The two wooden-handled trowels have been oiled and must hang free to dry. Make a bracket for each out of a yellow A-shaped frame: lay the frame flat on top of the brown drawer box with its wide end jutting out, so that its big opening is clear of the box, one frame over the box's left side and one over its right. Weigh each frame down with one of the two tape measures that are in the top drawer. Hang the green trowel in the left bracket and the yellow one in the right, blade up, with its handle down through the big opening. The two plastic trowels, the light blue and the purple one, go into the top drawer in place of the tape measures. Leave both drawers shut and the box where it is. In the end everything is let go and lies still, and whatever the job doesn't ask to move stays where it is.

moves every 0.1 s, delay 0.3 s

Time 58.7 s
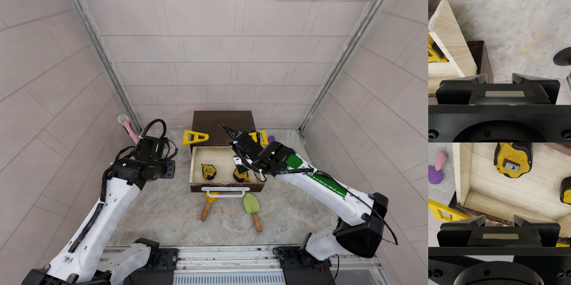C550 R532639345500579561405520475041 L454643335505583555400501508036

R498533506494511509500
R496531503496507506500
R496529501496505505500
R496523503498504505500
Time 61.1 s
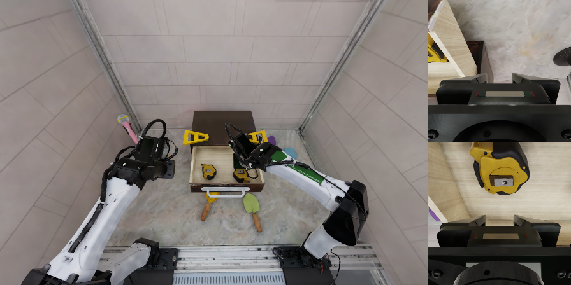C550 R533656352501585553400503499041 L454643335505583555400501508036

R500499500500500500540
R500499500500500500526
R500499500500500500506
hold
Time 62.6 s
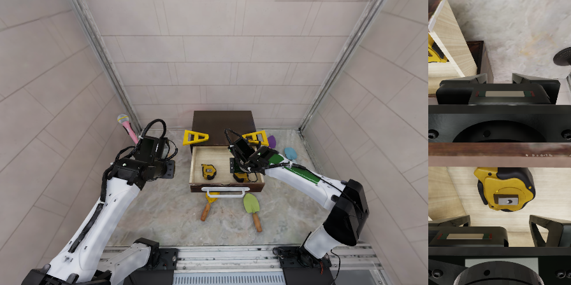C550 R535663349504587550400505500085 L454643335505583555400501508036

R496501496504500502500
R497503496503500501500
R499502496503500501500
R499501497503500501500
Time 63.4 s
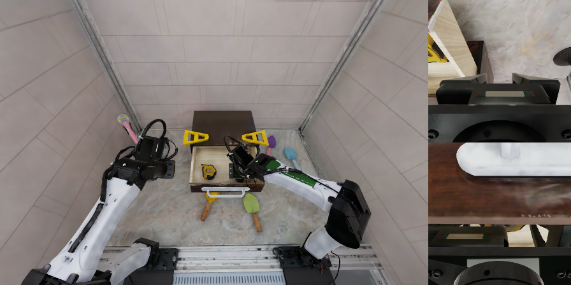C550 R534669347503586550400503500085 L454643335505583555400501508036

R499494498504500501500
R500493499504500501500
R500493499503500500500
R500494499
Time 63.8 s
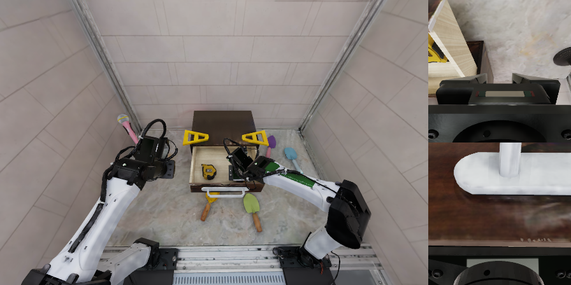C550 R534671346502586550400503499085 L454643335505583555400501508036

R500496499
R501497499
hold
hold
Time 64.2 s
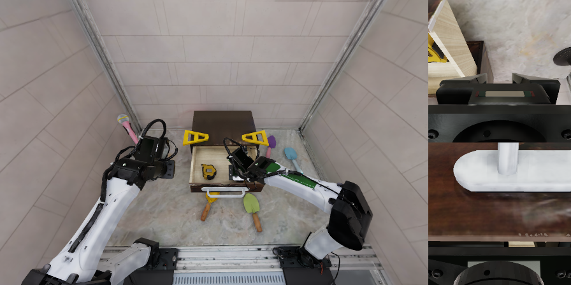C550 R534670346502585552400503499085 L454643335505583555400501508036

hold
hold
hold
R500501500500500500460
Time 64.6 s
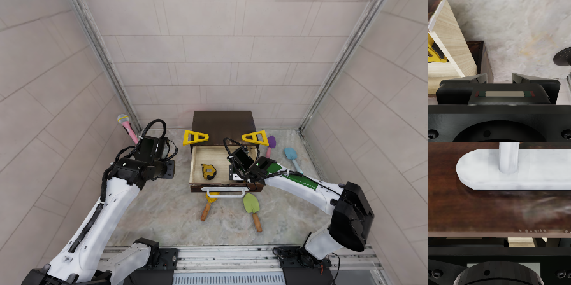C550 R534669346502585553400503500085 L454643335505583555400501508036

R500501500500500500460
R501502499499500499460
R501501499499500499460
R501501499499500500460
hold
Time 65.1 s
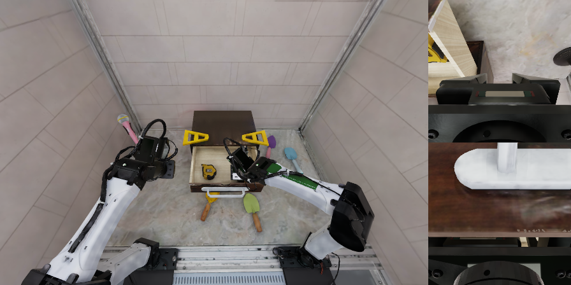C550 R534669346502585553400502499068 L454643335505583555400501508036

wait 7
R500491501 L500490500501500500540
R500482503 L500480500501500500540
R499466506500499500490 L501464502503500499530
R497452511503498501490 L502453503503499499510
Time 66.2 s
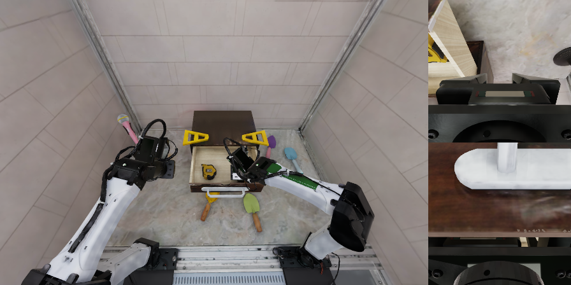C550 R534669346502585553400502500068 L454643335505583555400501508046

R497440518507496502490 L513456507502499499505
R500436519509494501490 L523463509499498499500
R503440519510492501490 L534484511496497500500
R503444519511491501490 L536501513495495501500
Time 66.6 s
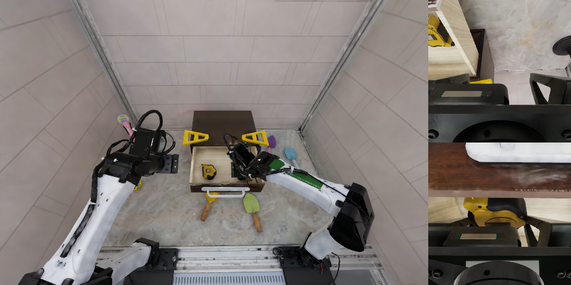C550 R534661346502586552400503499068 L455630336506580559400502508085

R503446519511491501490 L535511514495493501500
R500456516510493501490 L521508511497493501500
R500459522510493502490 L522506514500493501500
R501463529509493502490 L525506516501493501500
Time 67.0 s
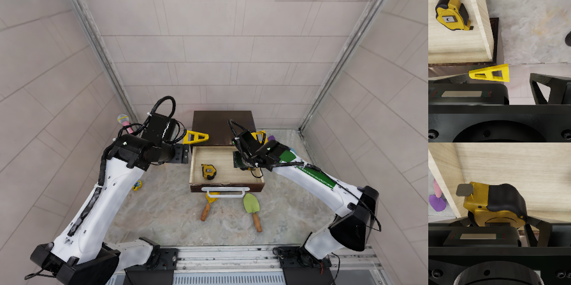C550 R535647351499582557400503494068 L467624340509582557401504510085

R503461536510494503490 L535509519500494501500
R499468532509495503490 L527509517500494501500
R496481534507495502490 L525512517501494501500
R495490538505495501490 L526512517502494501500
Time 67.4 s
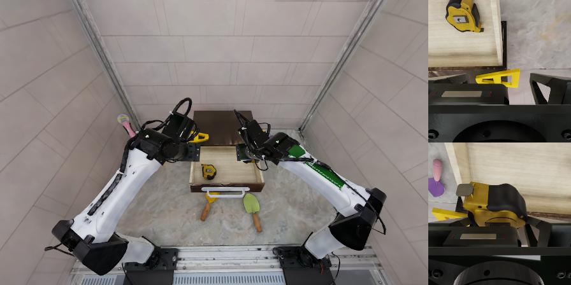C550 R537637355496579561401503489068 L476628343506584554400503506085

R497491547505496501490 L533513520502495501500
R497490539506497502490 L528511518502496501500
R497490538506496502490 L523518517502496501500
R496490538506496502490 L521523515502495501500
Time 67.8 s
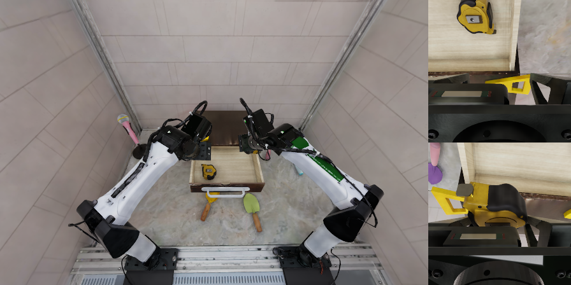C550 R539634364494578562401503487068 L484633347504586552400502503085

R495489543506497503490 L522526515502496501500
R497491535506498502490 L518525512501497502500
R496496527504497502490 L511527508501497503500
R494496522503497502490 L506524506502497502500
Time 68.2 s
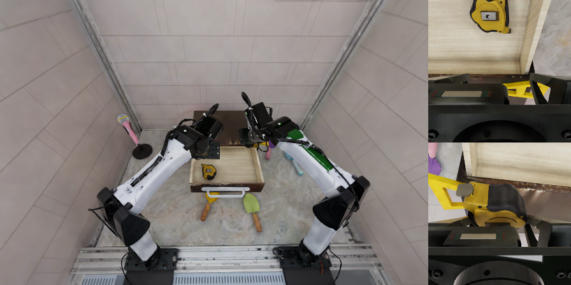C550 R540634373494578562401503486068 L492638351503586551400503501085

R494495524504497502490 L505523505502498502500
R495495524504498502490 L505519505503498501500
R496496521504498502490 L506514506503499501500
R495494519504498502490 L505511505503499501500
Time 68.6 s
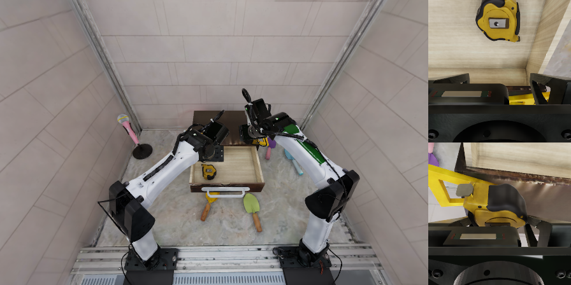C550 R540636379494579561401503485068 L495647353501587550400501500085

R495494518505498502490 L504509504503499501500
R495494518505498502490 L503511503502499502500
R495495518504498502490 L502512502502499502500
R495496520504499502490 L502511502502499502500
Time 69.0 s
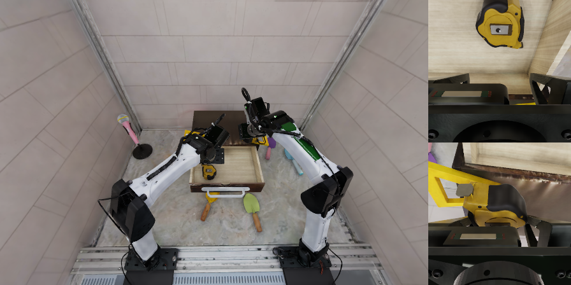C550 R541638381494580560401503485068 L496651353501586550400502499085

R495495519504499502490 L502510501502499502500
R496494516505499502490 L502506501502499502500
R496493514505499502490 L502503502503499501500
R496491513505499502490 L501502502502499502500
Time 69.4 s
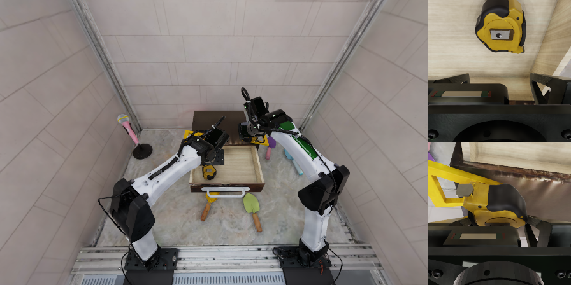C550 R540639383494581559401503485068 L496654354501587550400502499085

R496491513505499502490 L501502501502499502500
R496491514506499502490
R497493512505499502490
R497495510504499502490 L500502501
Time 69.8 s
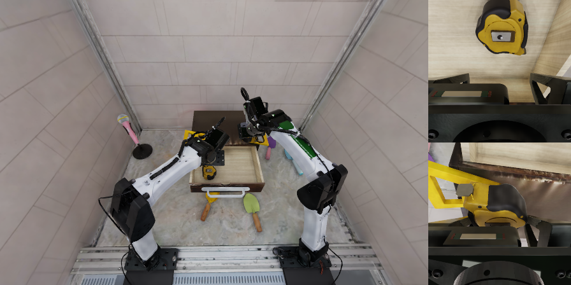C550 R540640384494581558401503485068 L496655354501586551400502499085

R497496507503499501490 L499503501
R497496505 L499503500
R498497502 L500503500
R498498501 L500502500
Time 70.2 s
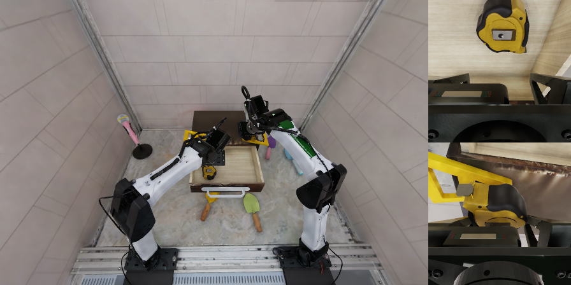C550 R540638386492579560401502484068 L497654354500585552400501499085

hold
hold
hold
hold
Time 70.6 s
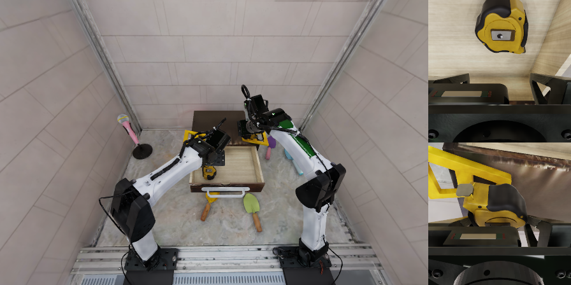C550 R539638387492578562401502484068 L496655354499585552400500498085

hold
hold
hold
R501505499 L501505496
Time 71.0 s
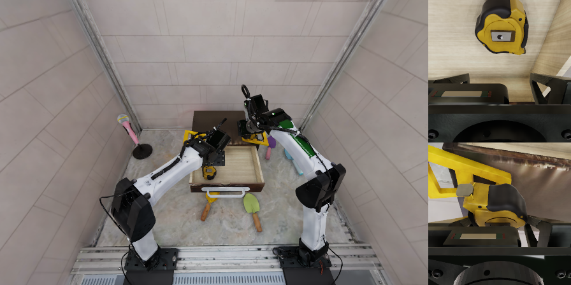C550 R539637387492578562401502484068 L496655354499585552400500498085

R501509499498500500490 L501510493
R501513499497500499490 L501516490
R500516498496500499490 L501515490
R501516498496500499490 L501510493503499498500
R501515498496500499490 L502504495504499497500
R501513498496500499490 L502496498505499496500
R501511498497500499490 L501493499505499496500
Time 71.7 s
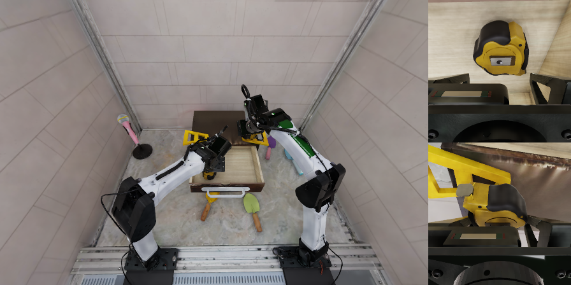C550 R539638387491578562401502484068 L496664350497587548400497499085

R501510497 L501492499505499496500
R502508497 L500493498505499496500
R502507497 L501492498505500497500
R501504498 L501492498505500497500
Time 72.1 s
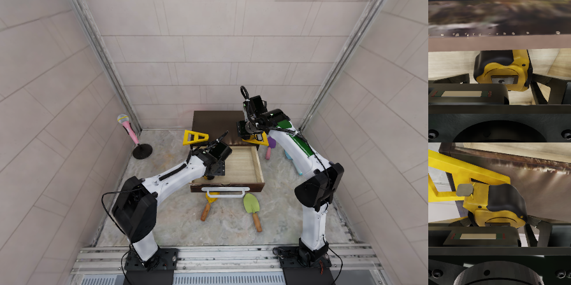C550 R539640387491579561401502484068 L497669349497588548400497499085

L501491499505500497500
L500492498504499497500
L500491499504499497500
L500490499504499497500
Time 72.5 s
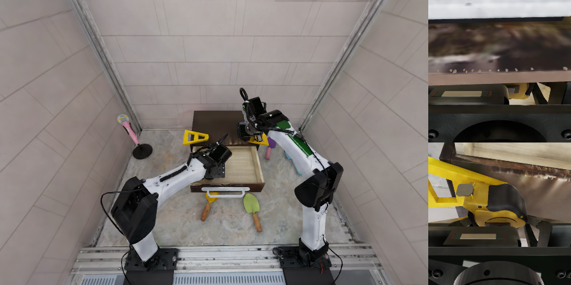C550 R539642387492580559401502483068 L497671348497587549400497499085

R501498499 L499489499503499497500
R501497500 L498489499503500498500
R501497500 L498489499503500498500
R501496500 L498489499503500498500
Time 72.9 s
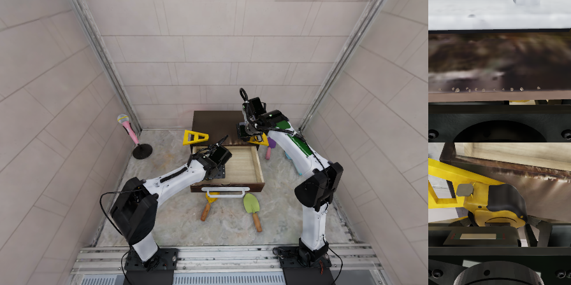C550 R539642387492580559401503483068 L497672348498587550400498499085

R501496500 L499489499
R500496500 L500492501
R500496500 L500497501
R500496500
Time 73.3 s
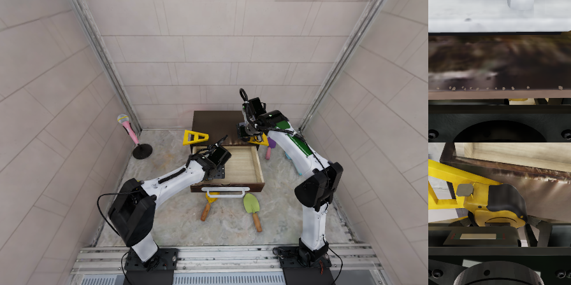C550 R539642387492581559401503483068 L497671347499586551400499499085

R500496500
R500496500
R500497500
R500497500
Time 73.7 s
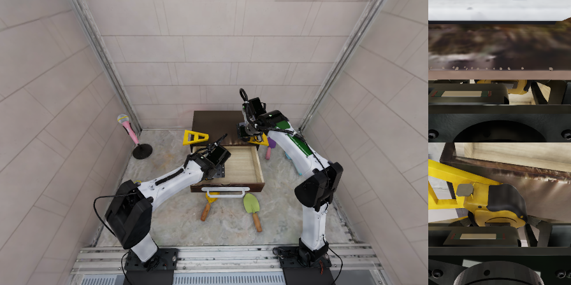C550 R539642387492580559401503483068 L497669348500585552400501499085

R500496500
R500497500
R500497500
R500497500
R500497500
R500497500
R500497500
R501498500
R500498500
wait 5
L500501500499500500460
L500501500499500500460
L501501499499500500460
L501501500499500500460
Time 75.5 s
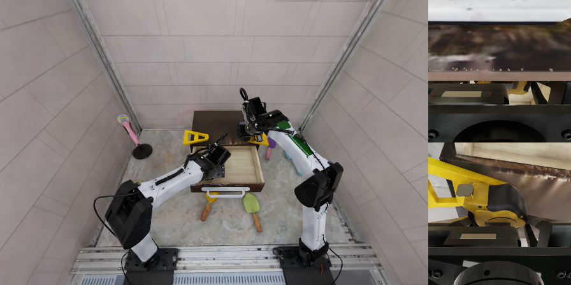C550 R539642387492580559401503483068 L497669348500585552400500498076

L501501500499500500460
hold
hold
hold
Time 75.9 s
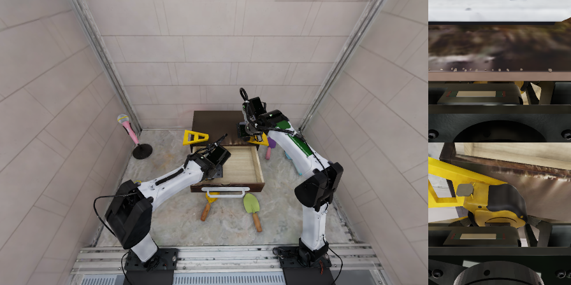C550 R539642387492580559401503483068 L497669348499585552400500498069

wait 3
R501500499500500500518 L501491501
R501500499500500500518 L501482503
R501501499500500500517 L500468506
R500505500 L500455509503500499490
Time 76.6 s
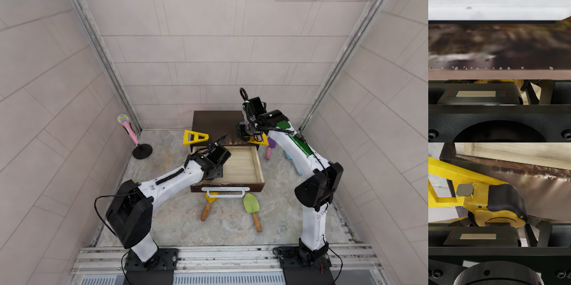C550 R539642387492580559401502483068 L497669348499585552400500498069

R500504496 L498447511506501498490
R501500491497500499500 L495447511507502499490
R502497489497500499500 L491457509506502501490
R505487481497501499500 L489449512509504501490
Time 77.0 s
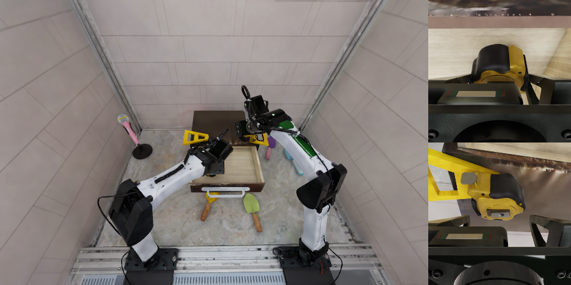C550 R539638387491578562401502483085 L499659350501585552400501499069

R507476474497501499500 L489441516512505501490
R520479477497503499500 L488440525514505500490
R533488484496506499500 L487443532514505499490
R536502489495506498500 L487455531512504500490
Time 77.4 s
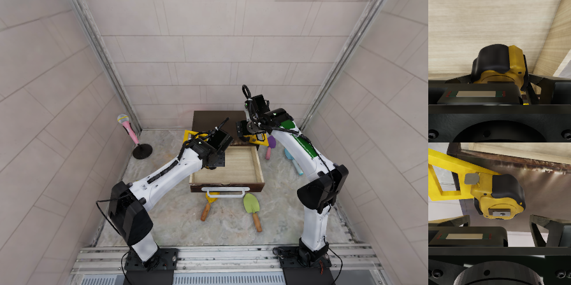C550 R541635384491579561401502484085 L498648353502583555400501503069

R542515495492507497500 L488469536509504501490
R541523496491507497500 L491481540506504501490
R534522496491505498500 L493487539505503500490
R535520496492504498500 L493490539505502500490
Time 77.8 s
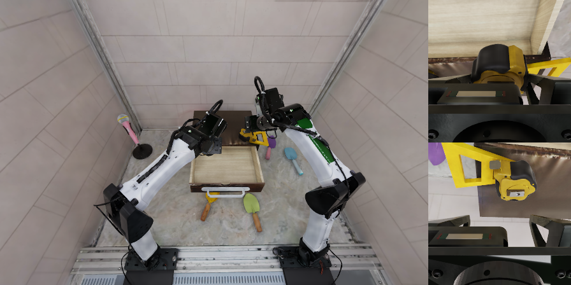C550 R549626381493577564401500489085 L495635361505577563400501506069

R536516497494504499500 L494490538505502499490
R531515496494503499500 L496488534505502498490
R522523498495502499500 L496492532504502498490
R512530501495500499500 L496497528502502498490
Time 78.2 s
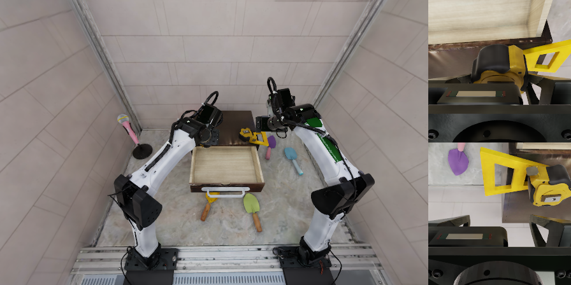C550 R563629382500579561400501498085 L493636372504578563400499508069

R503538502495498499500 L498498523501502498490
R500538505497498499500 L498498520
R498536506 L499493512
R497533506 L499488508504501498490
